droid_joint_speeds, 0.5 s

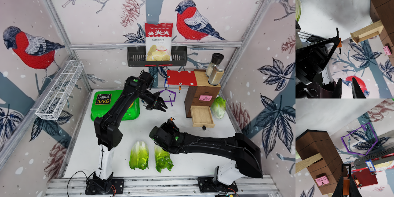R joints 64 91 59 -22 69 -99, 293 -63 192, 93 -21 -30, 33 82 47, 10. L joints -29 120 132 -83 52 -92, 316 -25 282, -22 -77 -59, 84 -46 28, 15. Camera -130 67 884, 66 0 -75, -2 -100 -1

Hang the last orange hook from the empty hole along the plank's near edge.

[0.00, -0.01, 0.00, 0.01, -0.01, -0.02, 1.00, -0.05, -0.04, -0.15, 0.15, -0.01, -0.08, 0.84]
